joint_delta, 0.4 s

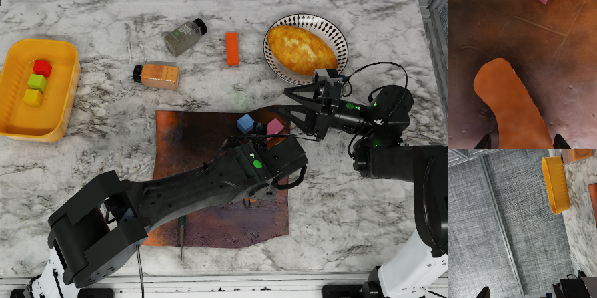R joints 1 106 38 70 -71 108, 365 -136 172, 30 96 -1, -27 8 -96, 44. L joints -60 122 90 -46 -10 -49, 246 -72 33, 26 -9 -96, -19 -98 4, 46. Camera 4 3 863, 36 -2 -93, -1 -100 2

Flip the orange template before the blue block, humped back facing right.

R500500500500500500501 L500515498489492496456
